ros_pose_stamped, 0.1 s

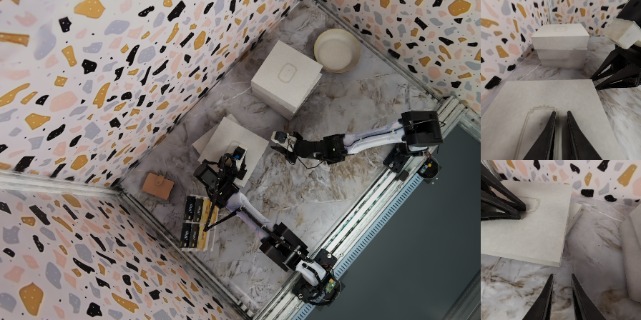R 410 12 68, 77 25 -58, 31 -95 0, 26. L 488 118 101, 15 -91 -39, -99 -16 -2, 17. Camera 367 282 1164, 10 -13 -99, -79 -62 0
right_pose: {position: {x: 0.4101, y: 0.0121, z: 0.0678}, orientation: {x: -0.878, y: -0.139, z: -0.452, w: 0.074}}
right_gripper: {position: 0.0262}
left_pose: {position: {x: 0.4880, y: 0.1179, z: 0.1007}, orientation: {x: 0.630, y: -0.547, z: 0.425, w: 0.351}}
left_gripper: {position: 0.0167}

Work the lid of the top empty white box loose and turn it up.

right_pose: {position: {x: 0.4139, y: 0.0164, z: 0.0609}, orientation: {x: -0.880, y: -0.141, z: -0.449, w: 0.070}}
right_gripper: {position: 0.0278}
left_pose: {position: {x: 0.4840, y: 0.1183, z: 0.0842}, orientation: {x: 0.652, y: -0.542, z: 0.402, w: 0.346}}
left_gripper: {position: 0.0163}
